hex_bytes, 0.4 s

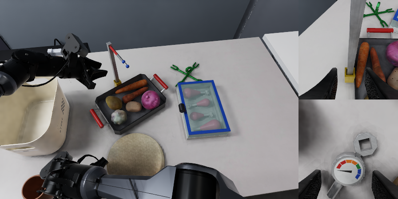R -178 616 89, -7 100 6, 63 -1 77, 63. L -164 493 429, 67 58 47, 57 0 -82, 33. Camera 639, 0 85 53, 100 0 0

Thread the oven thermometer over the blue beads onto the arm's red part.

8038008077FD7F67F6C93800800800800800800A8F
